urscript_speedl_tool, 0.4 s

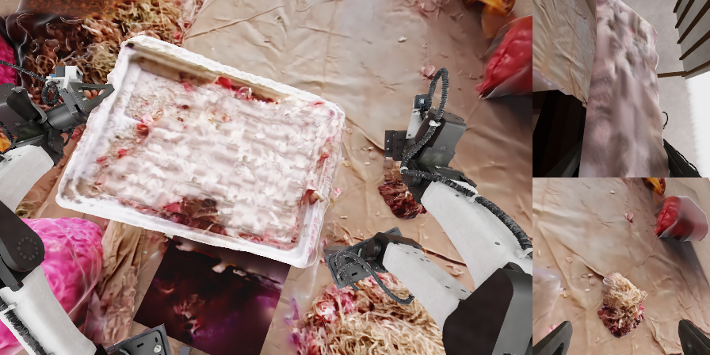R 403 578 263, 48 63 62, 86 -48 -17, 94. L -343 560 345, 84 7 54, 12 -99 -7, 64. Camera 1015, 4 97 25, 100 -4 0

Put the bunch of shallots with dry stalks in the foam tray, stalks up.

speedl(in_tool([-0.079, 0.041, 0.088, 0.04, -0.35, 0.34]), a=5) # right
rq_move(0) # right
speedl(in_tool([-0.003, -0.009, 0.000, 0.01, -0.02, -0.02]), a=5) # left
rq_move(194) # left
